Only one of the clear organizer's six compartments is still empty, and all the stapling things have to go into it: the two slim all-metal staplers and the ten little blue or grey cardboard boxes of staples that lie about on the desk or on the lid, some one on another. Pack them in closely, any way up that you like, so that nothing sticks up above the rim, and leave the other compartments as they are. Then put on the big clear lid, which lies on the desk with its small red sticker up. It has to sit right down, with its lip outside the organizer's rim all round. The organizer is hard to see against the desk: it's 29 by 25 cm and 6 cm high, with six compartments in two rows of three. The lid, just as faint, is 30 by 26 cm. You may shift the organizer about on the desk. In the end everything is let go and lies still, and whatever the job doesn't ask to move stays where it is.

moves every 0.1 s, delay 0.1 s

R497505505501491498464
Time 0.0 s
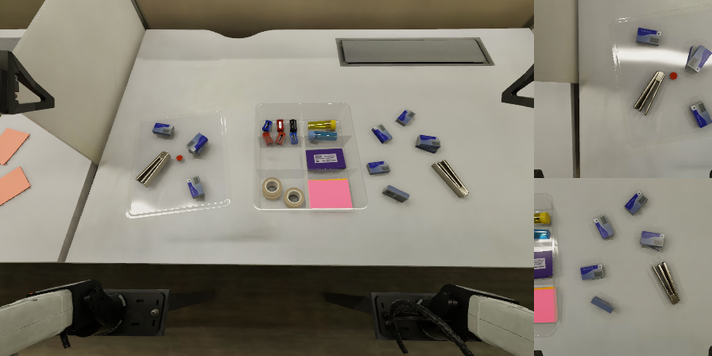C566 R589560306501588547600500498094 L414563308502590543600499497094

R494511510502481495464
R491526514500468492482
R488537517500459491500
R487545518498453490500
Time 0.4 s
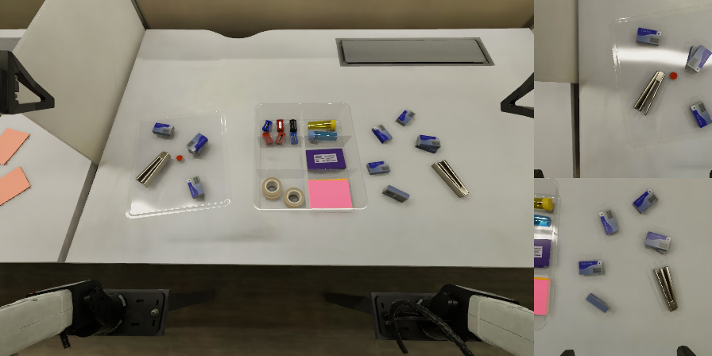C566 R588568307495590543598495520058 L414563308502590543600499497094

R487550519497451489500
R487551520497450489500
R487552519497449489500
R485552518497448490500
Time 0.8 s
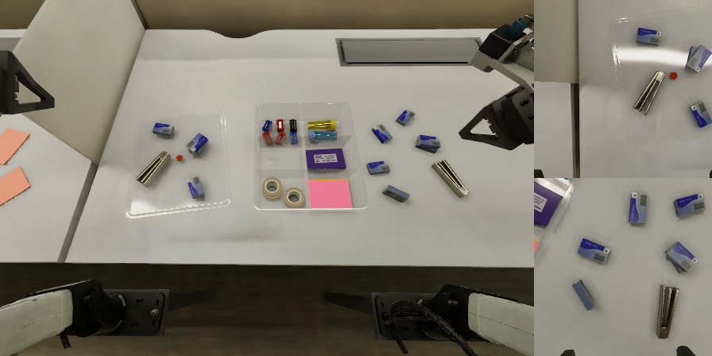C566 R586585312488594531579491561058 L414563308502590543600499497094

R483553517496448491500
R483554515495448491500
R484554514494448491500
R485553511493452492500
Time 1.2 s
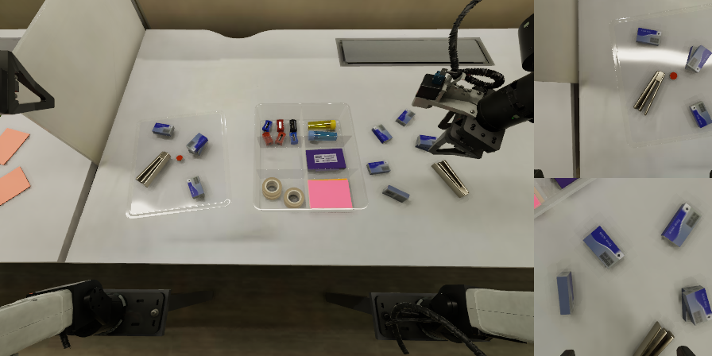C566 R581603317484597516539492592058 L414563308502590543600499497094

R486553508492456492500
R488546503492463494500
R489540500492468495500
R492528497494476496500
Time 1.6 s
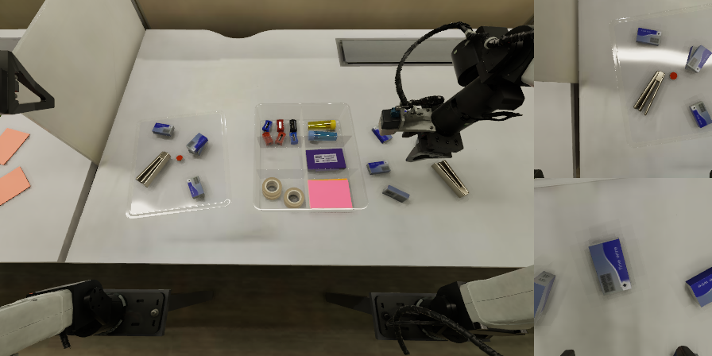C566 R577618321486599503502497600058 L414563308502590543600499497094

R494520496495482497500
R497511495496488498500
R498507494496492498500
R498505493495495499500
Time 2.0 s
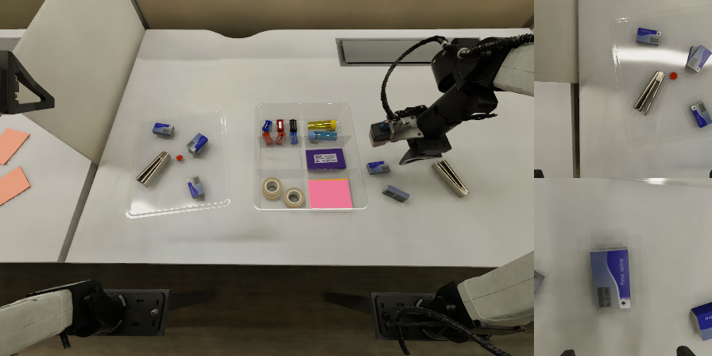C566 R577622322488599501489498599058 L414563308502590543600499497094

R497504492495496499500
R497504492495497499500
R497503492496497500500
R498503493496498500500
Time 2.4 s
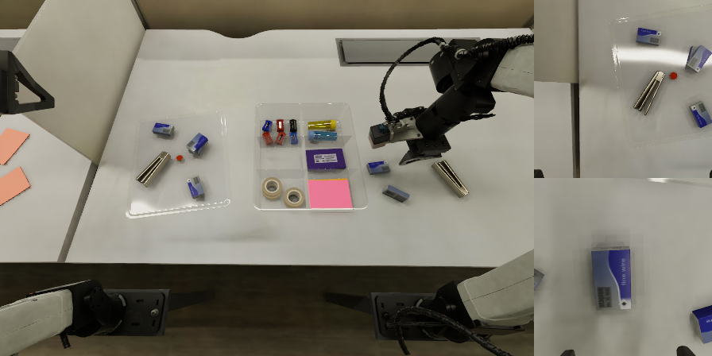C566 R576623322488599500487498599058 L414563308502590543600499497094

R499501493496499500500
R499501493496500500500
R499500495
R500499497
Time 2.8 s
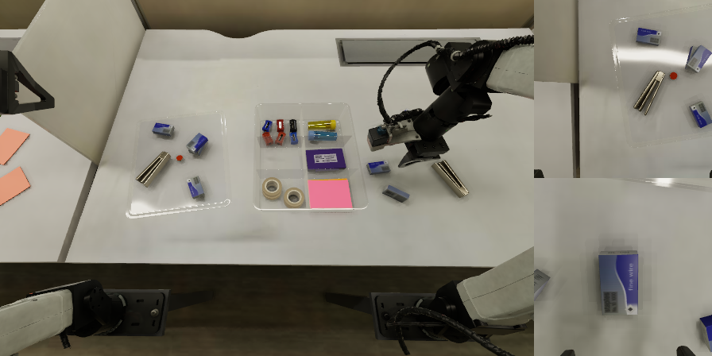C566 R576624320488599497486501599058 L414563308502590543600499497094

R500498499
hold
hold
hold
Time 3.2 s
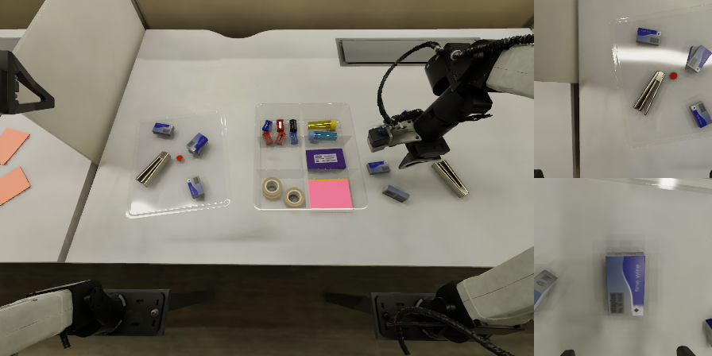C566 R576623320488599496486502599058 L414563308502590543600499497094

hold
hold
hold
R499500501501499500500
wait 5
R494508501
R487517501
R485526500
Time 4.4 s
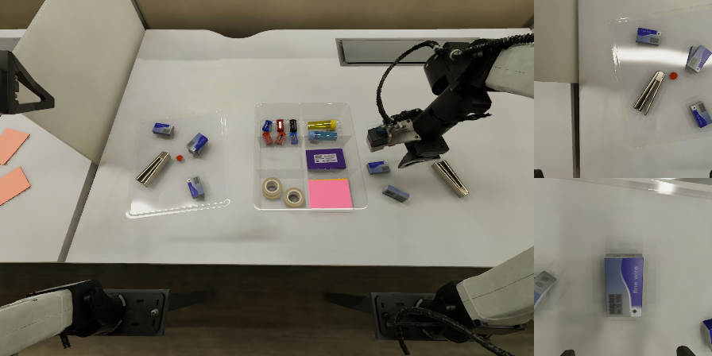C566 R574624320488599497484501599058 L414563308502590543600499497094

R487533498
R494532500
R499527503502503500500
R500520504502503500500
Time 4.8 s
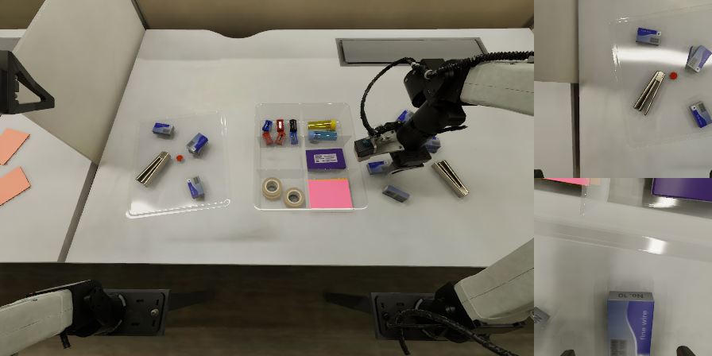C566 R571632319489599495483503598058 L414563308502590543600499497094

R500517503502502500500
R501513502
R501510500
R501508499
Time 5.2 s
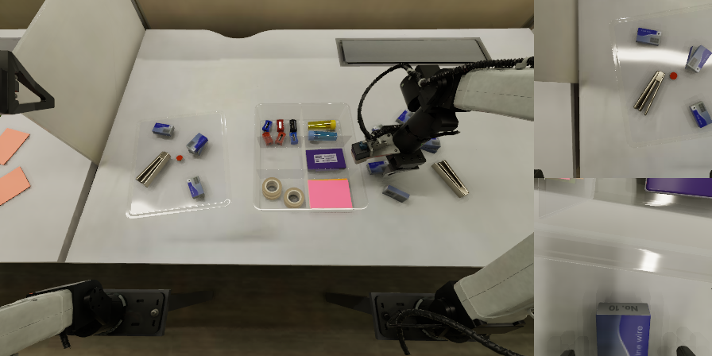C566 R571635320489599497483501599058 L414563308502590543600499497094

R501507499
R501507498
R501507498
R501506498
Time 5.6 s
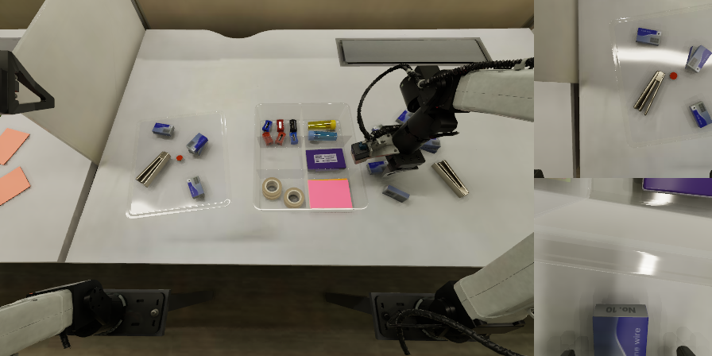C566 R571635319489599497483501599058 L414563308502590543600499497094

R500504499
R501501500
hold
hold
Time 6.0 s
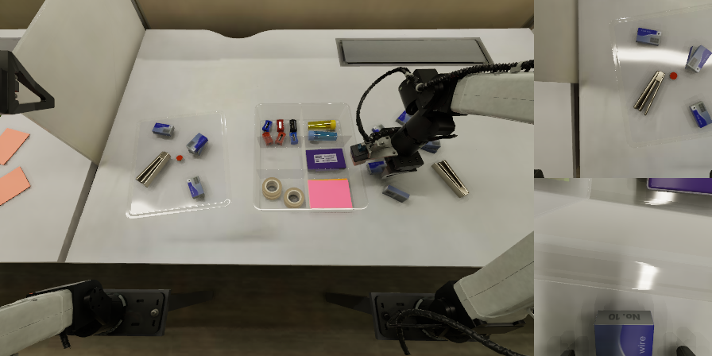C566 R571636319489599497484501599058 L414563308502590543600499497094

hold
R500500499500500500460 L500500501501501500500
R500500499499500500460 L501499502501502501500
R500488498499501500477 L503504509502510502464
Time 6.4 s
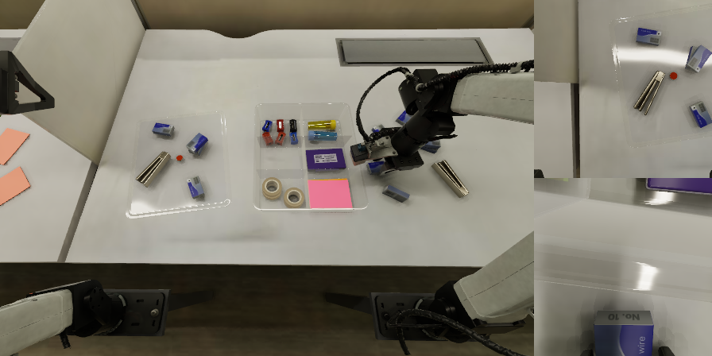C566 R571636319489599497484501599028 L414563308502590543600499497094

R500477497499501500487 L504509516502518504464
R500457498499501500487 L507524527501531506482
R499436500500501500487 L511536537499541508500
R486427505504504500490 L513546541497547508500
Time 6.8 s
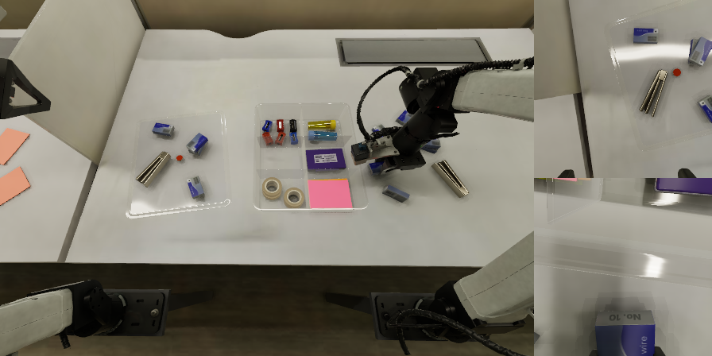C566 R571631319489599494485504599028 L414570313506591540597505475059

R472428503505508500490 L513548542497550508500
R446449503507510501490 L515548540497551507500
R427468506509511502490 L516547538497552507500
R418480508510511502490 L516548537496552506500
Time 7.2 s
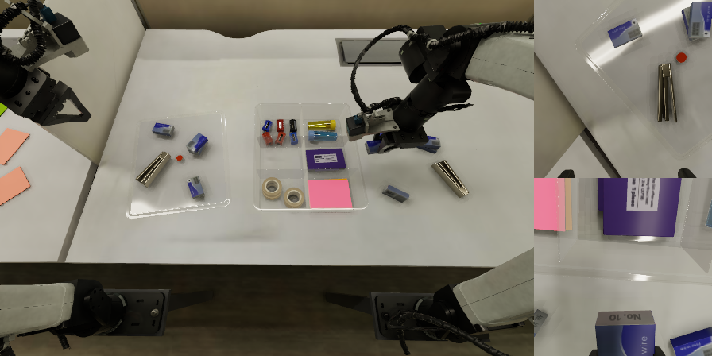C566 R557617322489599501490498599028 L416587325514596526574508433059

R417482515513512502490 L515546536495551506500
R421483521515512502490 L514542538496551505500
R424489523514512502490 L514541536496551505500
R430497520511510502490 L513541534495548505500
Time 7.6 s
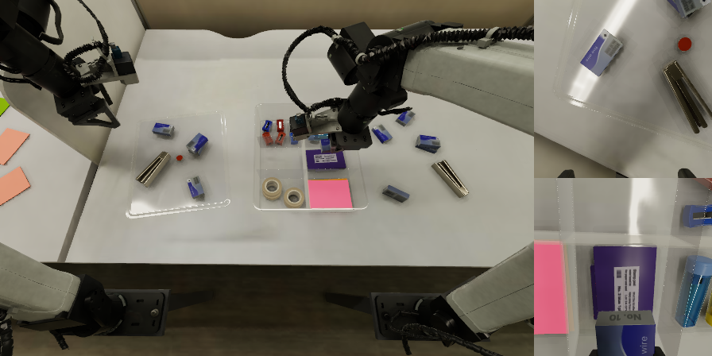C566 R530615323490599511494489599028 L420604337517598511533505406059

R435500518509508502490 L512543531494546505500
R441500518508506503490 L510538525494538505500
R445499518508505503490 L508533518493531505500
R457497516508503503490 L506522507492522504500
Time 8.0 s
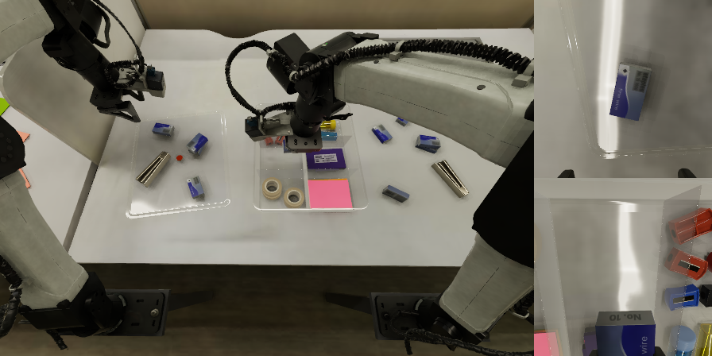C566 R511619325491599514498486599028 L423617350514599504494505400059

R467495513507502503490 L504515501493516503500
R481492511506502503490 L503509492492510502500
R488490511505502503490 L502506487492506501500
R491490511505501503490 L502505487492504500500
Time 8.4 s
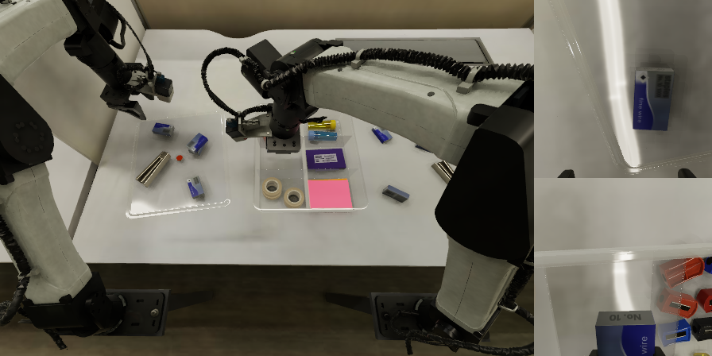C566 R505620326492598516499484599028 L423620354512599503482505402059

R490490510505500503490 L502505487492502500500
R491491510505500503490 L503505487492502500500
R491490510505500503490 L503505487492501500500
R491492508504500503490 L502505488493501500500
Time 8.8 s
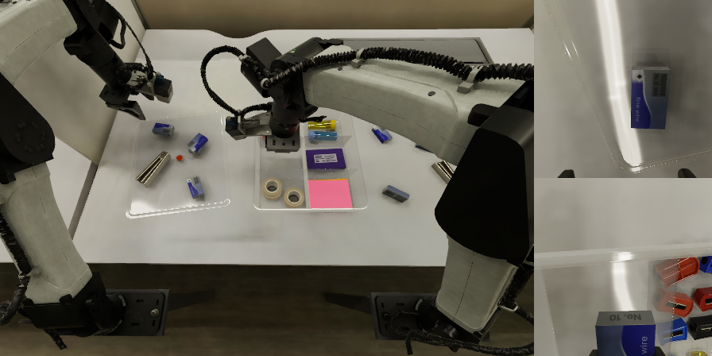C566 R505619327491598518500482598028 L424620353512599500480503402059

R493494506503500502490 L502503491495501500500
R496498502 L501501494
R498501500 L500499498
hold
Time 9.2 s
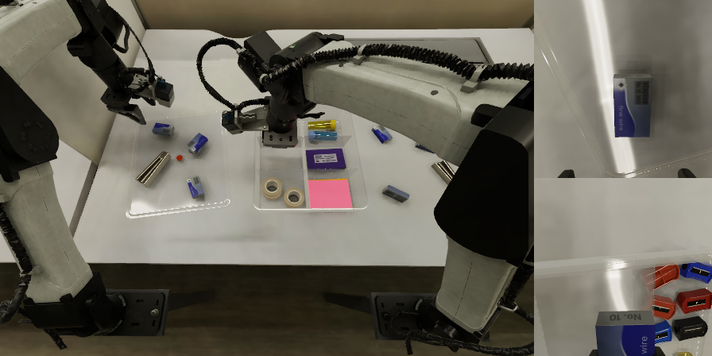C566 R503618329489597521500479598028 L424621350512599496479498402059

hold
hold
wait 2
R502507498 L506509499
R503513497 L512517497501499500500
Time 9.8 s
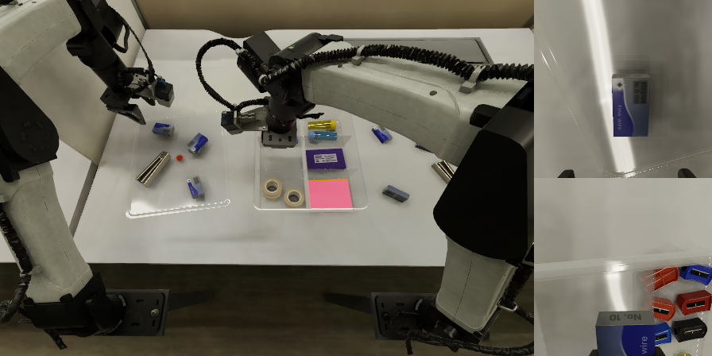C566 R503618329489597521500479598028 L424621350512599495479498402059

R503523499 L515526495
R502530500 L514527498503498500500
R496536502 L507517506506497500500
R493542501 L502511510508497500500
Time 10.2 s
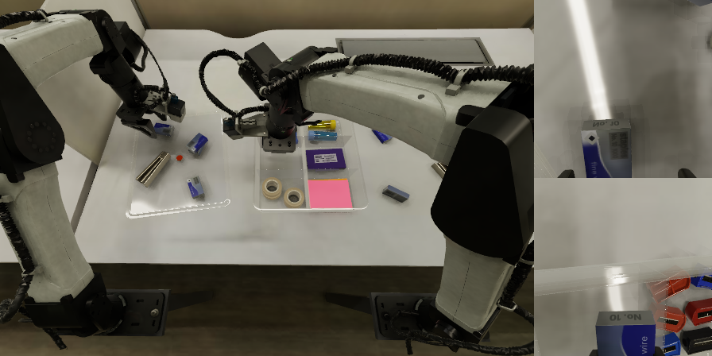C566 R503625329489597521500479598028 L429632345512599489477492403059

R495535499 L499506511508497500500
R496524498 L499505508506497500500
R498511499 L499500508505497500500
R500504500 L499498507505497500500
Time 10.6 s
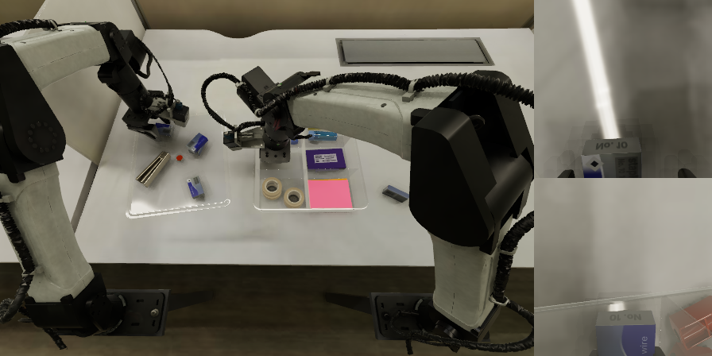C566 R501634329489597520500479598028 L429634347512599492477495403059

R502504498 L499498505504497500500
R503504497 L499497504504497500500
R503504497 L499497503503497500500
R503504496 L499497503503497500500
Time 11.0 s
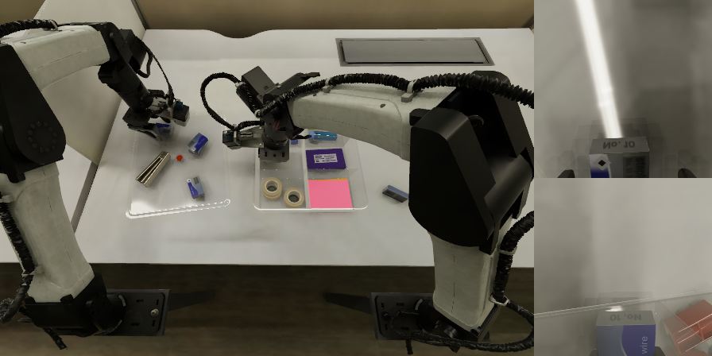C566 R501634329489597521500479598028 L429635347512599493478496403059

R503503497 L499496503503498500500
R502501498 L499497503503498500500
L499496503
L499496502
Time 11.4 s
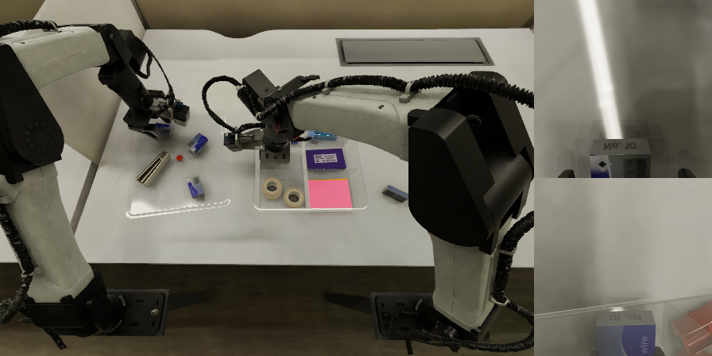C566 R501635329490597521500479598028 L429635347512599494479497402059

L499496502
L500496501
L500496501
L500496501
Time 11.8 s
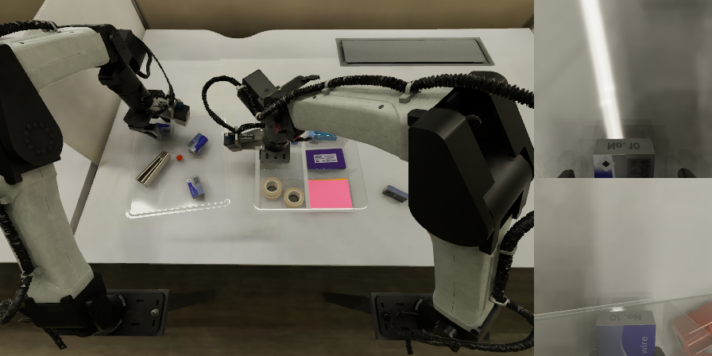C566 R501635329490597521500479598028 L429635348512599495480498402059

L500496500
L500496500
L500497500
L500497500
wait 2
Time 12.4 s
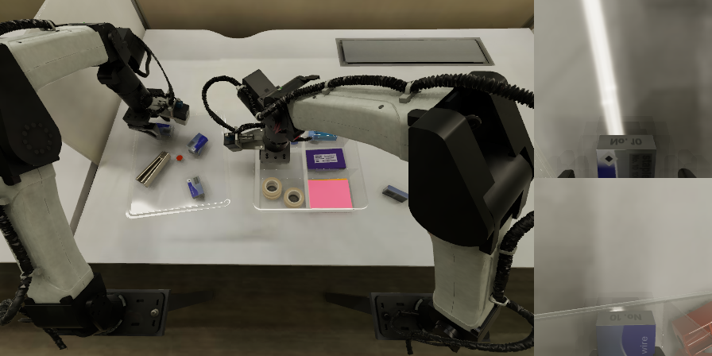C566 R501635329490597521500479598028 L429634348512599496480499402059

hold
R500499499500499500514 L500500499499501500460
R501499499500499500505 L500500499500501500460
R501489498 L500500499500500500475
R502480498499499499500 L500500499500500500487
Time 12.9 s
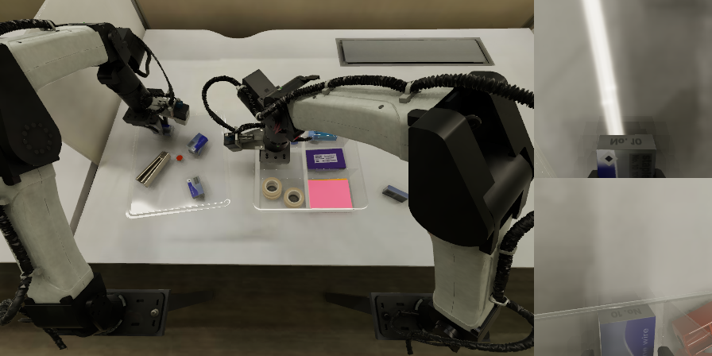C566 R501635329490597520500479598033 L429634348512599496480498402028

R502466498 L500500499499500500487
R500452499 L500500498499500500487
R508436498499498500500 L501488498
R519424494498498500500 L502477498
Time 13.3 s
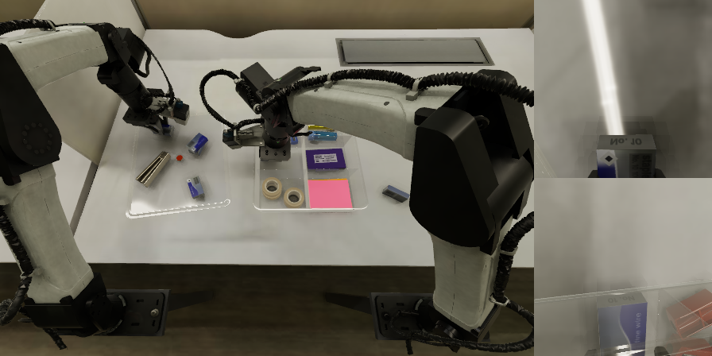C566 R501628328491598519500481598033 L429634348512599496480498402028

R543436498497499501529 L516462496501498500490
R563454503496500503529 L530452496504496499490
R584477505494502502515 L556455490506493499490
R591494502492501500500 L575463487507490499490
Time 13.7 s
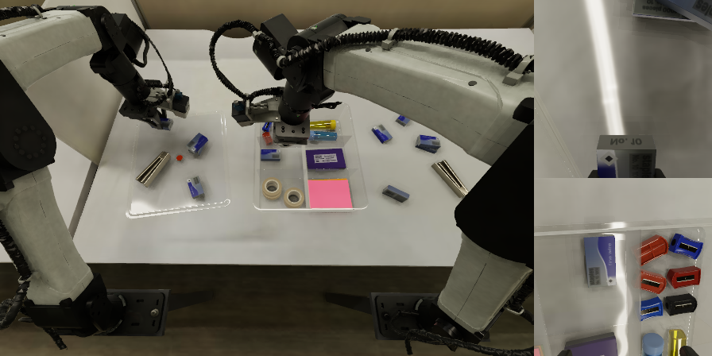C566 R517611331489597519504481598062 L436622347512599500481502402028

R587500497491499500500 L583475483506487499490
R581497495492498501500 L582484483505484499490
R579493496493497502500 L578490489506482499490
R580492496494498502500 L576491492508482499490
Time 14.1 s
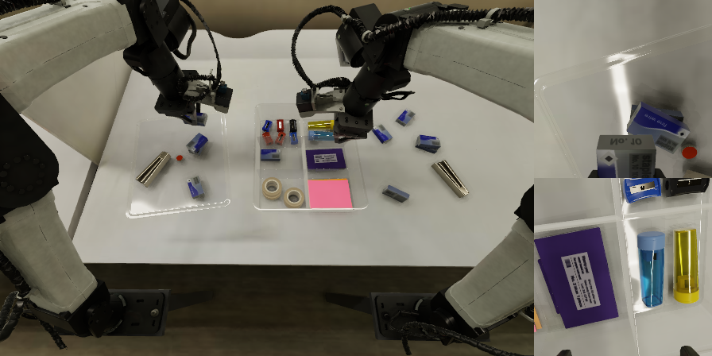C566 R547613333492599512511489599062 L464613338512599505486507401028

R580495497494498502500 L579495494509484499490
R579500496494497503500 L583496497511486498490
R578505495494498503500 L581502500511488498490
R576511497493498503500 L576515500508489498490
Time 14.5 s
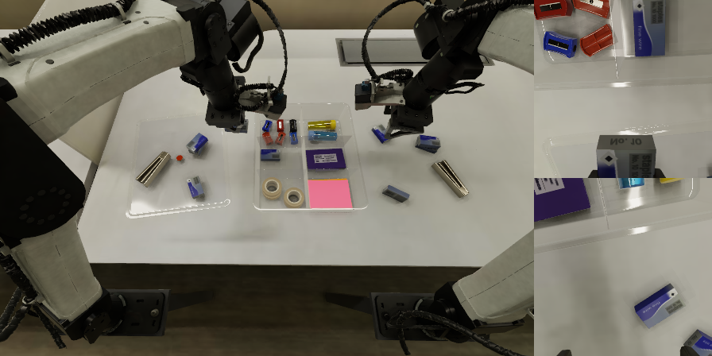C566 R576613334492599509517492598062 L491607331512598515493515401028

R573515500493499503500 L565530501505490500490
R571520503492500504500 L556537502503492501490
R559518501493499504500 L542531505503494500490
R549514499494499505500 L532524508503495499490
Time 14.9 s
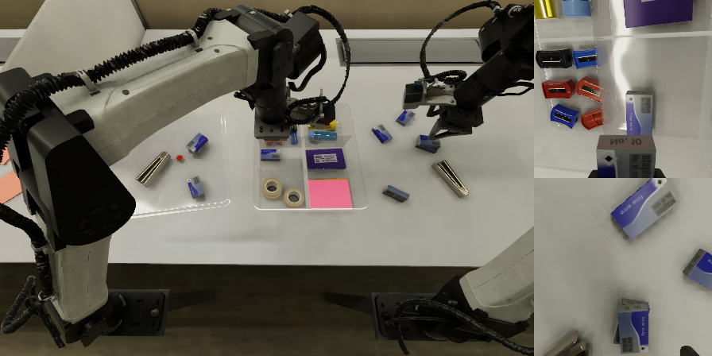C566 R602618337492600506524496597062 L509613327511598517495518402028

R531509497495497505500 L519518510503495499490
R519507496495497505500 L514516512503496499490
R506505495495497505500 L509518511502497500490
R499505493495497505500 L509518511502497500490
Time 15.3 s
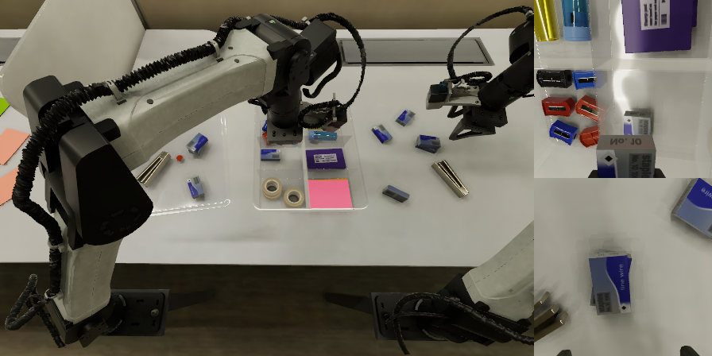C566 R612619338492600505524497597062 L511613327511598519497519402028

R497505493495498505500 L509518511
R497504493496498505500 L510518510
R497504494496498504500 L509517508
R497504494496498504500 L506511505
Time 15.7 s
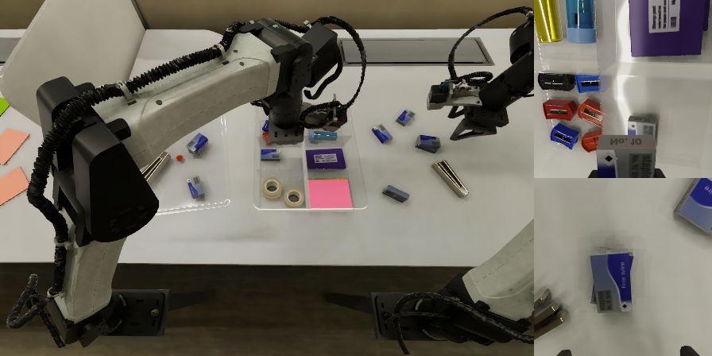C566 R612619337491600504523498597062 L512617328510598519499519402028

R498504495497499504500 L505503503
R499503496498500503500 L503498502
R500501497 L502498501
hold
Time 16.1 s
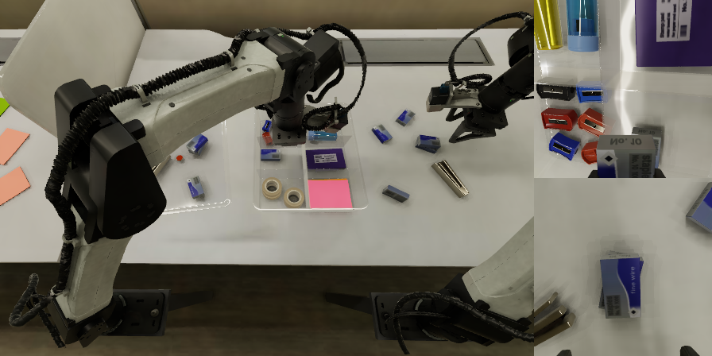C566 R611620336488599501522501598062 L514618329511597521500521402028

hold
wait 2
R496510503500504499500 L502507495
R491520505501507499500 L504514491
R488531505501510499500 L504523493
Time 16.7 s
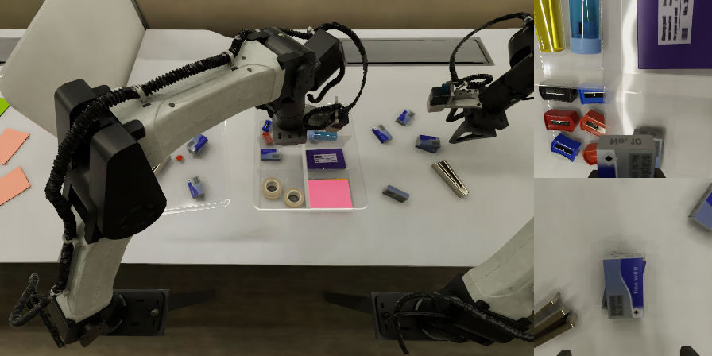C566 R611621336488599501524502597062 L515618329512597521500521402028

R487538505501511499500 L502529496
R489533509502507499500 L506529501
R494528511504505498500 L511534502
R497524509503503498500 L507536499
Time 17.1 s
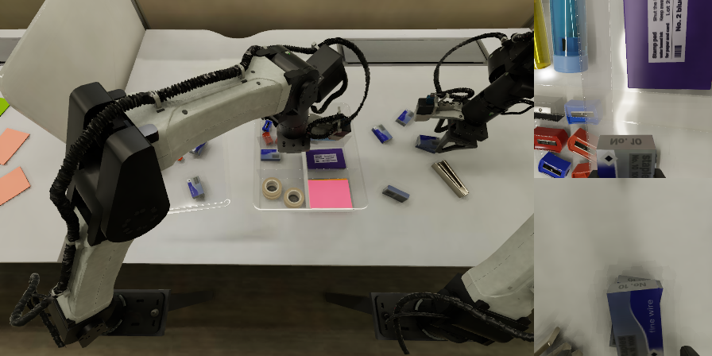C566 R608631335487599500530504595062 L517624329512597522500522402028

R497521506502502499500 L503533497
R497515506502502499500 L499524497
R496511504 L497519497
R496508503 L497516497
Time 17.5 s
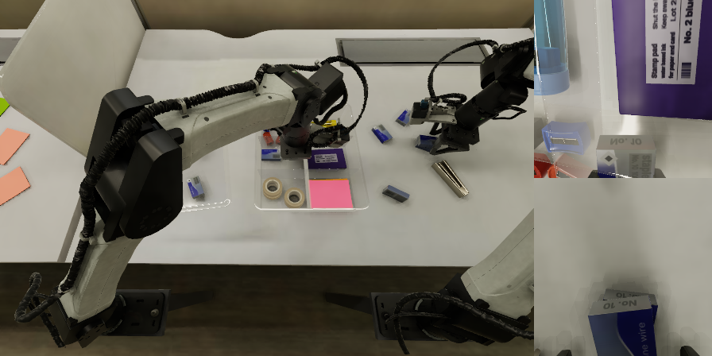C566 R609634336488599501531503595062 L518632329511597522500522402028

R496507502 L497511497
R496506502 L497507497
R495507502 L496507496
R496505502 L496508496
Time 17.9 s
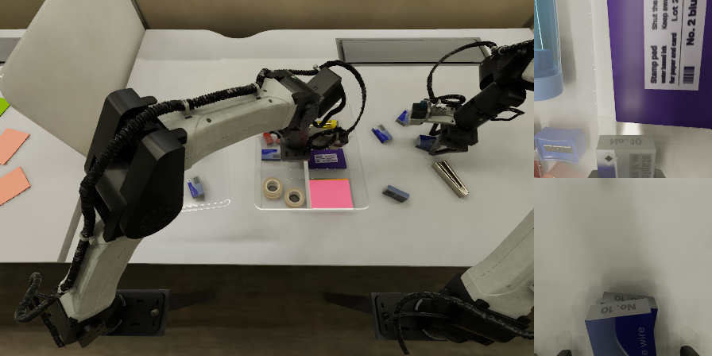C566 R608635335488599501532503595062 L518633329511597522500522403028

R497502503 L496507496
R499500503 L497505497
L498501498
hold
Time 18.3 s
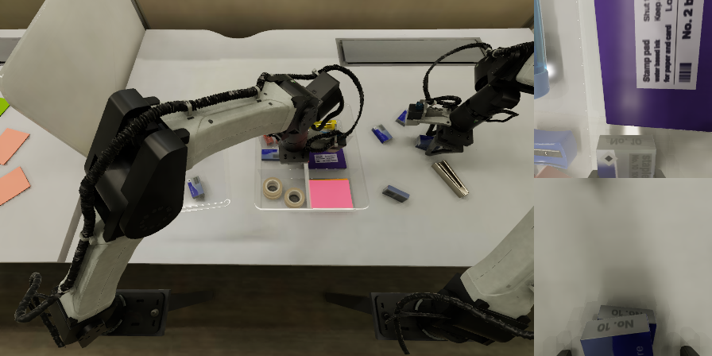C566 R608636336488599502533502595062 L517635328510597522500522402028

hold
L500498499
L501497499
L501497499
L501498499
L501498499
L501498500
L500498500
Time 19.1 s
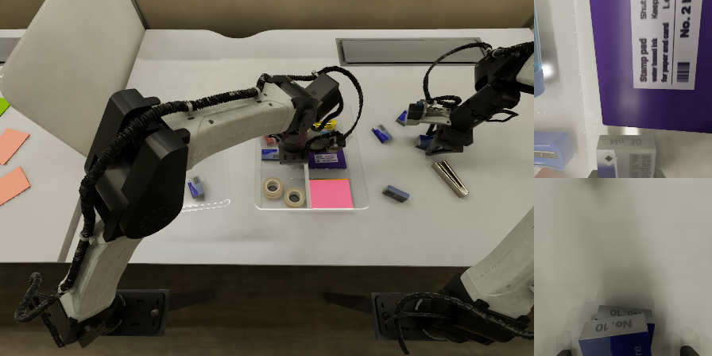C566 R608636337488599502533502595062 L517635328510597521500521402028

L500498500
L500498500
L500498500
L500498500
L500498500
L500498500
L500498500
L500498500
R500500499500500500460 L500498500500501500514
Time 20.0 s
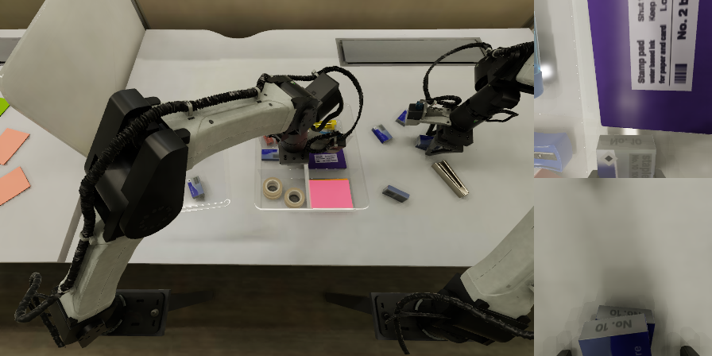C566 R608636337488599502533502595062 L517635328510597521500521402028

R500500499500500500460 L499498499500501500505
R500500498500500500473 L499488499
R500500498499500500485 L499479498499501500500
R498487497499499500486 L499464498
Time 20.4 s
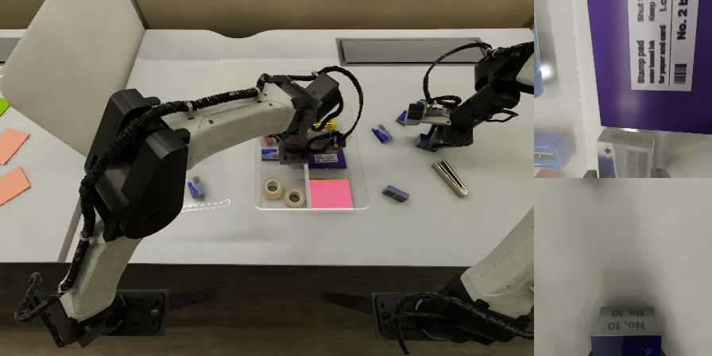C566 R608636336488599502533502594029 L517635327510598520499520402033

R497475497499499500486 L500452499500500500500
R481459494498498501490 L491437495498497500500
R466444494498496501490 L480426490497494501500
R442437492498494501490 L462434487495483497500
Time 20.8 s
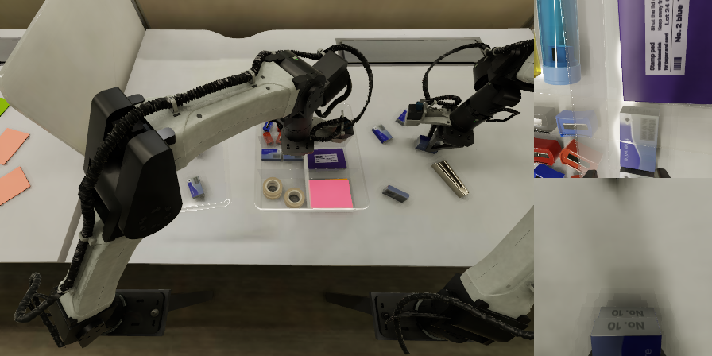C566 R603633334487599497530507595029 L518620328511597520501520402033

R426436489498495501490 L447446489494473494500
R417443483496496502490 L430463488493468494500
R416451481495498503490 L423475488492467495500
R416462484496500503490 L424483487491468495500
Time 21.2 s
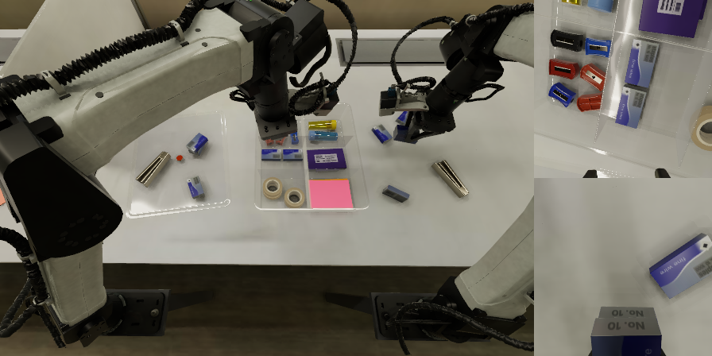C566 R577619331487599491518511598029 L499603324511598518528515405033

R415470486497500503490 L429483487492469494500
R413477486498500503490 L429487488494472494500
R412482486498499504490 L427491486495474493500
R414488486497499504490 L426499485496476494500
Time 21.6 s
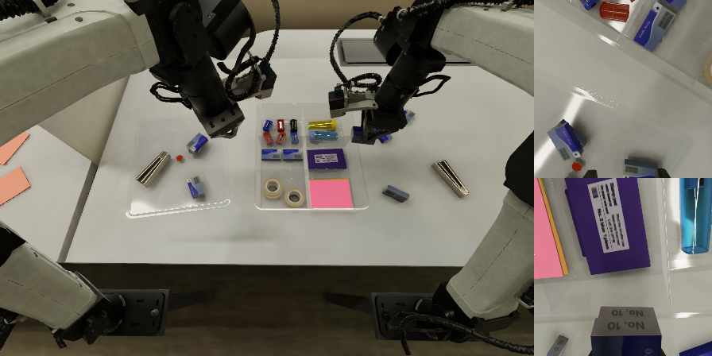C566 R548614327488598487510514598029 L474598320511598515556506417033

R417494487495499503490 L428503486497478494500
R424504488494499502490 L439506490498481495500
R432509488493499502490 L450506493499484495500
R441509489494500501490 L467505497500490496500
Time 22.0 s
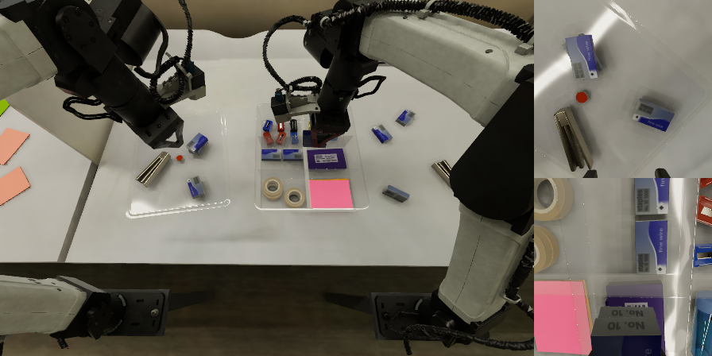C566 R521615323487598484502516599029 L451598315511598513574501433033

R445507492495500502490 L478505499500493497500
R458504495497500502490 L490503501501497498500
R470503496497500502490 L497503502
R485500497497502501490 L499502502
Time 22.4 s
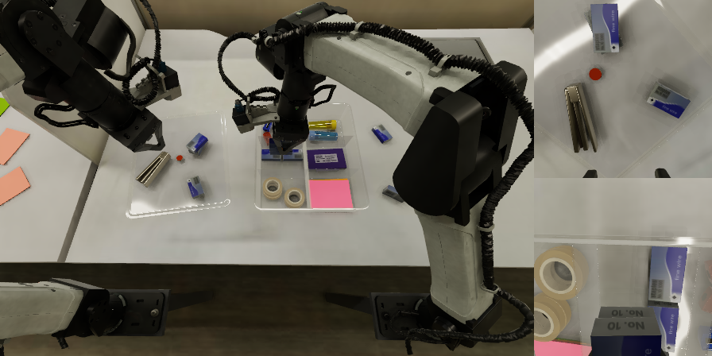C566 R506618322487598482498518598029 L445599315512598513579499438033

R494498499498503501490 L499502502
R497498499498503501490 L499502502
R497498499498502501490 L499502502
R497498499 L499502502
